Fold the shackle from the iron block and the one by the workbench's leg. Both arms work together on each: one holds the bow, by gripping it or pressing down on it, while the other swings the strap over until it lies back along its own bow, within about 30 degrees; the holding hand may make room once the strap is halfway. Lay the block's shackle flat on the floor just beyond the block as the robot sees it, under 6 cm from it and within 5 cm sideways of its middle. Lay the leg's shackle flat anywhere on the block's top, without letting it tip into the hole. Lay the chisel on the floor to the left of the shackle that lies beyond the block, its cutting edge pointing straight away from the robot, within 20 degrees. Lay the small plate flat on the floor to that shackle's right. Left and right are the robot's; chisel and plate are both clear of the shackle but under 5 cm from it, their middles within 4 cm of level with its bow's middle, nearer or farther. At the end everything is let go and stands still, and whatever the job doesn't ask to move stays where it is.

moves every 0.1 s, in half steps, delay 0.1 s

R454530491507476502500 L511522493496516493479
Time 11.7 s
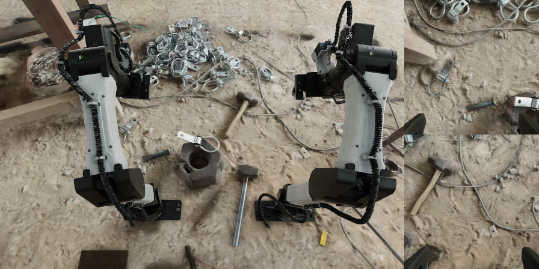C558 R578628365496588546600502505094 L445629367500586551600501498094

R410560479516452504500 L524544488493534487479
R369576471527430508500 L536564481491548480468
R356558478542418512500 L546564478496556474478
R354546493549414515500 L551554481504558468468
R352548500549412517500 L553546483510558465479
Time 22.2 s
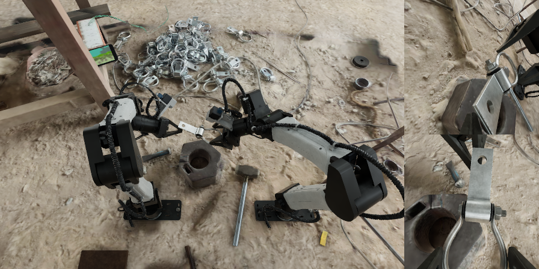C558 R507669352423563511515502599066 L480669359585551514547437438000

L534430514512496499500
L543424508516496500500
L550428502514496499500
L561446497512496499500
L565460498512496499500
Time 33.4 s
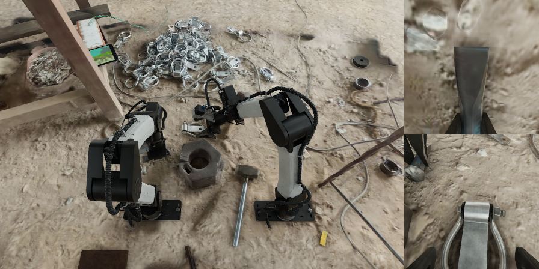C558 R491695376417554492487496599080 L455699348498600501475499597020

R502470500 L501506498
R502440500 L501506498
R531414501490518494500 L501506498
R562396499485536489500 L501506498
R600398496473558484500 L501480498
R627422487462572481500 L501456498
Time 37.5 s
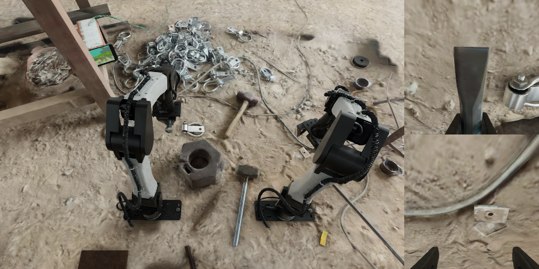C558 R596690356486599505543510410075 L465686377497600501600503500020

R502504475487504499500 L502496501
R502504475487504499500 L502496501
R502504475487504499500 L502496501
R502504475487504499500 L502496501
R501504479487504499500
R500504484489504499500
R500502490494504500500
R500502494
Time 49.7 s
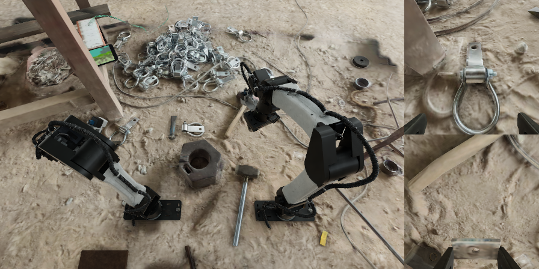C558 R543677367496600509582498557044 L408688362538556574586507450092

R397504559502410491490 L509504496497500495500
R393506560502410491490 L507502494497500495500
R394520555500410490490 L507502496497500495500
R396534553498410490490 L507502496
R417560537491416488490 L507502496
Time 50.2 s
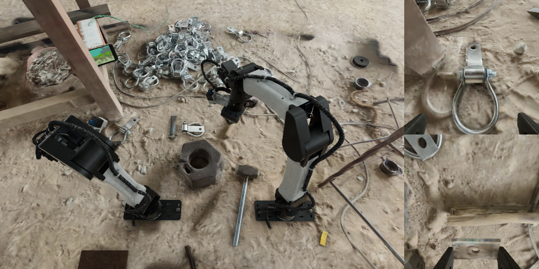C558 R521678377496600507539495592044 L408688362538556574586506450092

R434576525486424485490 L505502497
R456574515484438485490 L507502496
R470564512487450489490 L505504497
R484542510492468494490 L505504497
R492524510495480497490 L507502496
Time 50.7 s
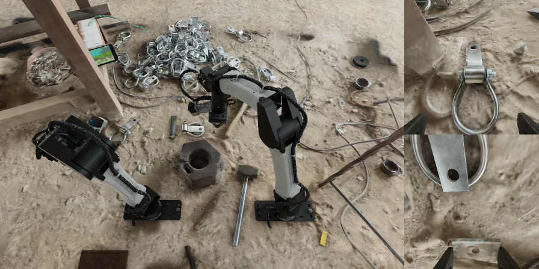C558 R513688379502600499504501600044 L408688362539556573586506450092

R495516512498488499490 L505502497
R495516512498492499490 L505502497
R495518512498494499490 L505502497
R494518510498494499490 L505502497
R494518510 L505502497
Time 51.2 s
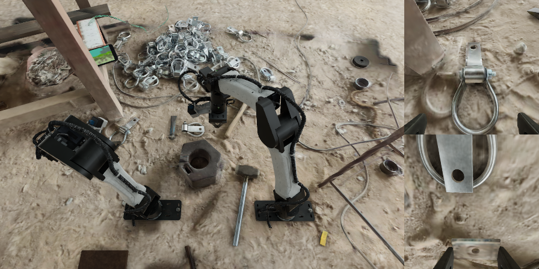C558 R512688379502600499501501600044 L408688362539556573586506450092

R495518512 L505502497
R495518512 L503502497
R495518512
R494518510
R494518510
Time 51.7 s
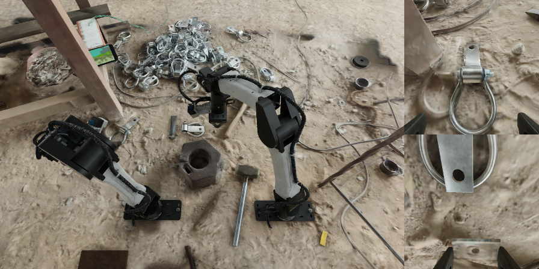C558 R512688379502600499500501600044 L408688361539556573586504450092

R496518507
R498516507
R498514507
R498514507
R498514507
R498514507
R498514507
R498512507
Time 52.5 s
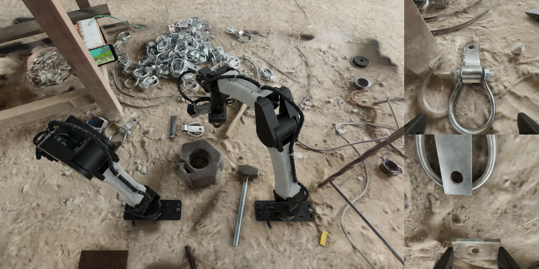C558 R512689380503600498499502600044 L409688361540556573586504450092

R499508504
R499502504
R499500504
R499500504
R499500504
R499506504 L503506503
R499512504 L504510507
R499514504 L506512509
R499520504 L507516511
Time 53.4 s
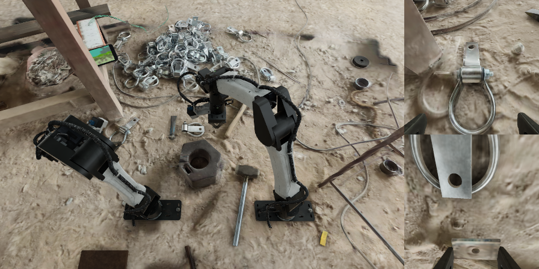C558 R512691380503600497499503600044 L409688361540556573587504450092

R499524504 L507520513
R499524504 L508520515
R500528502 L510522516
R502534500 L508522516
R502534500 L508522515
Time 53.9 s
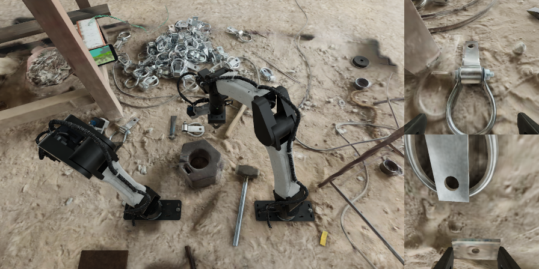C558 R512692380503600498499502600044 L410691362540556573587503450092

R500534502 L506522515
R500534502 L503524514
R502534501 L503524512
R502534500 L502524510
R500534502 L502524510
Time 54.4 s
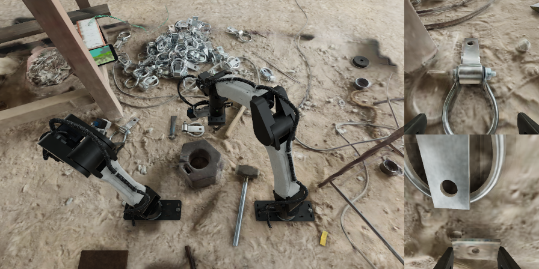C558 R512695380503600498499503600044 L410694363540556573587503451092

R500534502 L504522509
R502534501 L504524509
R500500500 L500500500500500500500
R500500500 L500500500
R500498500
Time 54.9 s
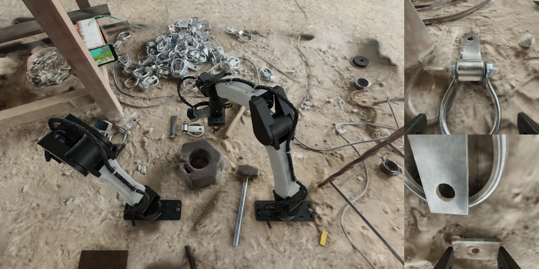C558 R512696380503600498499502600044 L410696363540556573587502451092

R499498502
L501504504
L503510503
L501510504
L501516506
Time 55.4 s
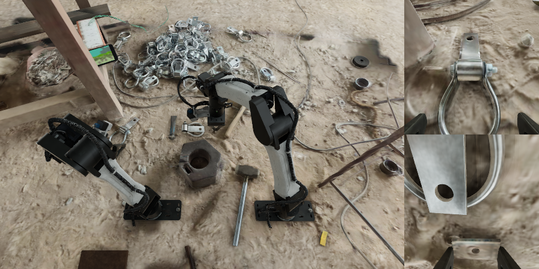C558 R511696381503600498499502600044 L410696363540556572587501451092

L501518506
L501518506
L500520506503500505500
L501522506503500505500
L501522506503500505500
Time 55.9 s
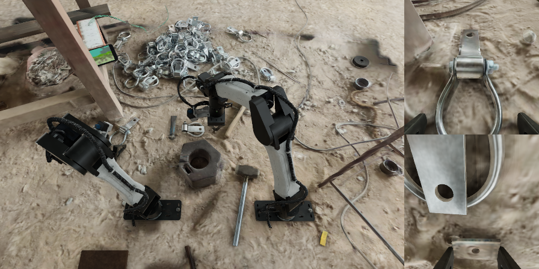C558 R511696381503600498499502600044 L410698363541555573587501451092

L501526506501502506500
L499532504500502506500
L499534504500502508500
L500500500500500500500
L500500500500500500500
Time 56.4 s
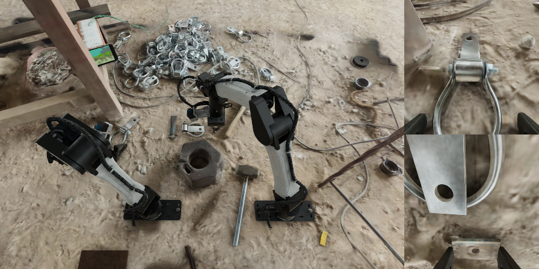C558 R511696381503600498499502600044 L411698364542552574587499451092

hold
hold
R501498504 L499506504498502509482
R500496510 L496510507496504516482
R501498512 L493510506496504517460
R501500512 L491510506496502517460
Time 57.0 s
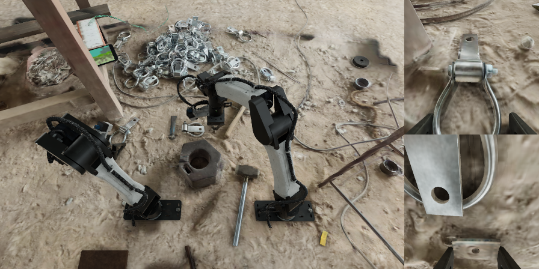C558 R510696382502600499499501600044 L411698364543552574587498451065

R505504505 L491512504497502519460
R509506502 L491512504497502519460
R510504500498498499514 L491512504496502517460
R510504500498498499514 L493512504496502517490
R508504498498500499513 L493512504496502517490
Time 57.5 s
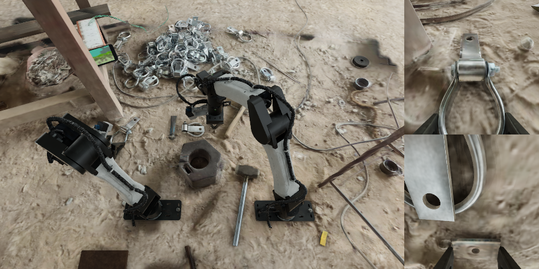C558 R510696383503600498498502600056 L411698364543552574587498451065

R509504502 L493512504496504517490
R509504502 L493512504496504517490
R509504502 L493512504496502517490
R509504502 L498488499497502519490
R508504500 L504464493497504519490
R508470500 L530434480497500519490
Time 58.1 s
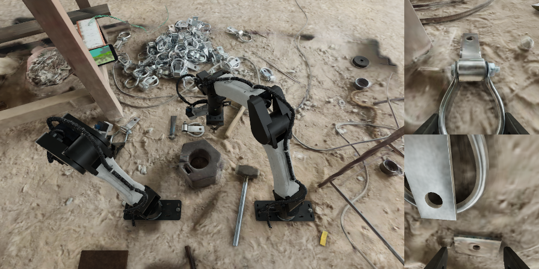C558 R510696383503600498498502600057 L411697363541555573587500451065

R508438500 L558406469500498516490
R511414495500506506495 L593384460508496516490
R519408487497514513495 L611378458513496519490
R537420468492530533483 L626388458518498522490
R546414462494546551486 L631398461522500523490
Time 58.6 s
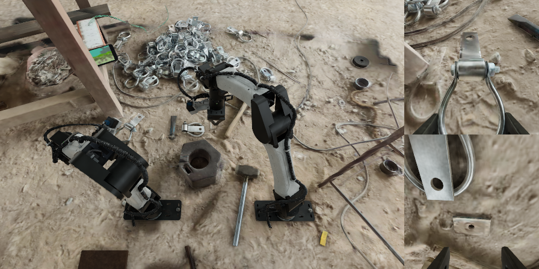C558 R513688383499600495503505600045 L426677356529558576586520452065

R549412455498558566478 L641420469522514515490
R534416465504562575485 L648438475519524510490
R519430468506560581478 L654462482504540493490
R513438468507558585485 L659476485494550483490
R501456456501554586483 L651482487478556477490
